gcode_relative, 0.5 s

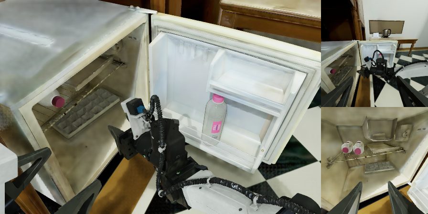R 314 162 276, 61 79 -8, 79 -61 -4, 55. L 54 144 464, 91 -41 1, -41 -91 0, 91. Camera -99 -4 744, 72 11 -69, 14 -99 0

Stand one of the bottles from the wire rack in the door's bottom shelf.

T1 G91 G1 X21.0 Y86.3 Z-2.3 A0.3 B-0.4 C4.8 S53.9
T2 G91 G1 X-0.2 Y0.5 Z0.1 A-0.1 B0.1 C0.3 S91.8
